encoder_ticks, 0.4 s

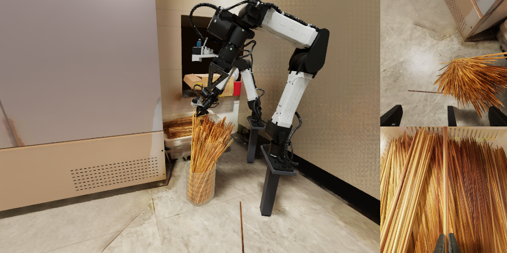R joints -24 112 50 7 -30 -50, 412 -318 300, 66 26 -71, 52 -83 18, 5. L joints 12 78 98 -83 6 12, 280 274 605, 46 -1 -89, -2 -100 0, 94. Camera 252 908 681, 15 -92 -35, -99 -16 0
1779,3319,2617,2125,1708,1479,5,2185,2935,3163,1099,2113,2181,94

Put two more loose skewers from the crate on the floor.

1783,3302,2613,2131,1720,1481,1,2185,2935,3163,1099,2113,2181,94
